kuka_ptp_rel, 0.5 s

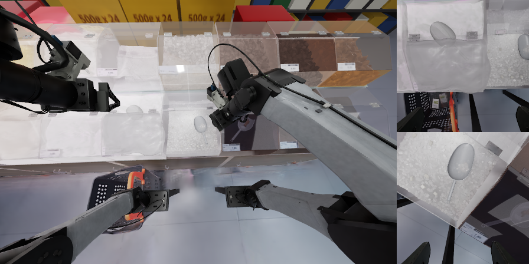R joints 24 82 73 -62 1 -10, 290 -106 182, 30 12 -95, 54 -84 6, 65. L joints 12 77 98 -83 6 11, 277 270 315, 48 -1 -88, -1 -100 0, 92. Camera 52 -1 570, 43 -3 -90, -4 -100 1

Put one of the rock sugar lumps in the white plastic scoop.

R: PTP_REL {A1 5.85, A2 7.67, A3 0.02, A4 4.50, A5 0.33, A6 -2.53}
R: GRIP(58.6)
